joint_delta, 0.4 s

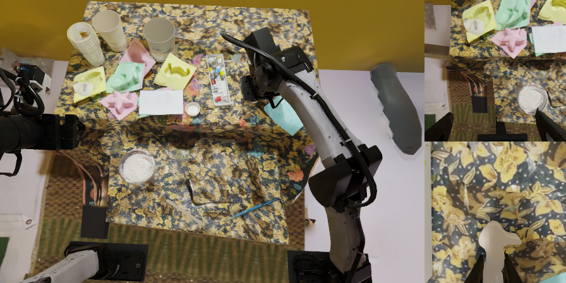R joints 27 136 137 -74 5 13, 476 -82 143, 31 8 -95, 23 -97 -1, 20. L joints 13 78 99 -84 7 11, 280 352 307, 46 -2 -89, -1 -100 1, 92. Camera 74 23 816, 35 1 -94, 4 -100 0

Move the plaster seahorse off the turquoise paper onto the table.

R500501500500500500514
